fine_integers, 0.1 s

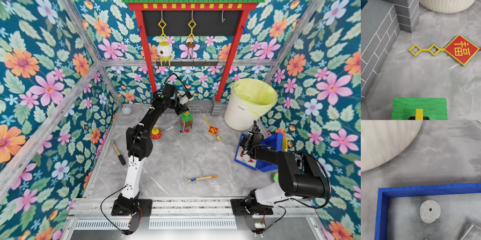R 365 -409 37, 63 -39 -67, -52 -85 1, 27. L 519 12 201, 27 -74 -61, -94 -33 -1, 5. Camera -46 62 799, 62 0 -78, 0 -100 0
36480,-40902,3710,25822,-7137,11367,2738,51922,1180,20112,19932,-14176,9881,487

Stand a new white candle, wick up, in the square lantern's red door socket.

37866,-41377,4831,25486,-7300,11974,2862,51832,1270,19933,20131,-14186,9626,0
